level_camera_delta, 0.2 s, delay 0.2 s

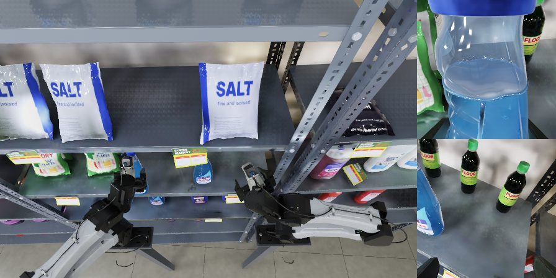R 137 782 358, -28 41 87, 89 -23 40, 92. L -300 832 408, -5 43 90, 100 7 2, 66. Camera 1358, -1 83 55, 100 1 0

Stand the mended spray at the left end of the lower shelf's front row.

R500500500500500500501 L458463477504499497459
